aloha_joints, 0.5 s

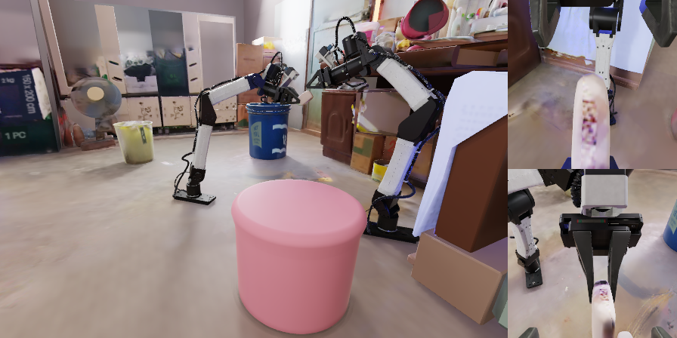R joints 61 80 122 -64 -8 -3, 139 -92 503, 31 87 -37, 94 -34 -1, 71. L joints -51 104 125 -49 55 23, 170 -30 443, -33 -91 -27, -94 34 1, 18. Camera -900 -239 512, 88 34 -32, 36 -93 0
[-0.890, 1.815, 2.178, -0.855, 0.965, 0.406, 0.19, 1.070, 1.388, 2.128, -1.122, -0.148, -0.048, 0.75]

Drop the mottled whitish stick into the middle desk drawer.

[-0.890, 1.815, 2.178, -0.855, 0.965, 0.406, 0.00, 1.052, 1.349, 1.939, -0.980, -0.162, -0.059, 0.75]
